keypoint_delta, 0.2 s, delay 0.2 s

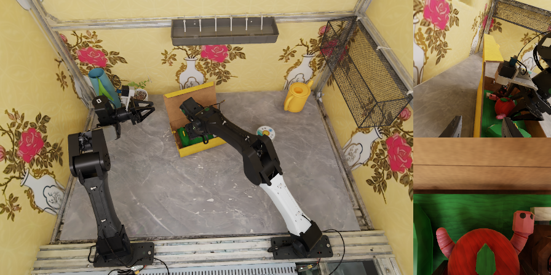R -47 859 597, -10 90 42, 94 -6 34, 57. L -243 745 644, 94 0 34, 33 -25 -91, 35. Camera 919, -1 84 55, 100 2 0

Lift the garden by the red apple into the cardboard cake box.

R499515502535495517458500489 L500500500501499496498501504
